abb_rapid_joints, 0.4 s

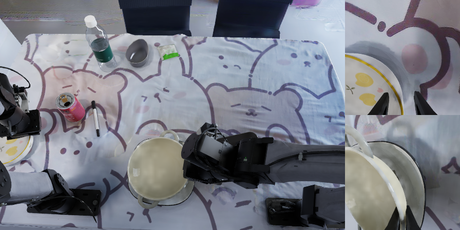R joints 74 81 45 -25 3 79, 90 -14 66, 17 45 -87, -6 -88 -47, 8. L joints 31 76 41 -42 -7 14, 194 477 40, 11 22 -97, 31 -93 -18, 38. Camera -85 6 720, 46 4 -89, 5 -100 -2
T_ROB_R: MoveAbsJ [74.5,80.7,44.8,-24.5,3.1,79.4], vmax, fine, tool0;
T_ROB_R: g_MoveTo 8.3;
T_ROB_L: MoveAbsJ [30.8,76.2,40.7,-41.7,-7.1,14.3], vmax, fine, tool0;
T_ROB_L: g_MoveTo 37.6;

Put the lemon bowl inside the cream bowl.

T_ROB_R: MoveAbsJ [73.9,82.1,44.5,-24.1,2.3,78.6], vmax, fine, tool0;
T_ROB_R: g_MoveTo 23.6;
T_ROB_L: MoveAbsJ [31.1,76.7,40.7,-41.3,-8.0,14.7], vmax, fine, tool0;
T_ROB_L: g_MoveTo 0.0;
